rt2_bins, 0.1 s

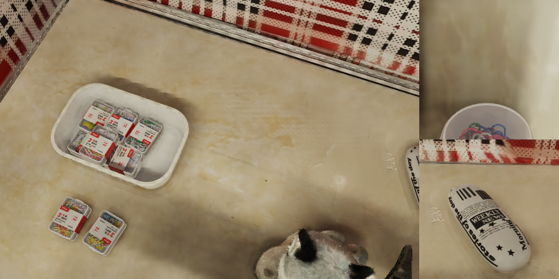R 378 -303 110, 98 -4 -22, -3 -100 5, 90. L 135 -85 39, 0 -3 -100, -100 -9 1, 54. Camera 169 -13 787, 38 16 -91, 36 -93 -1

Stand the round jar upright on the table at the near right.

0 128 128 128 128 128 128 0 127 129 130 130 130 125 52
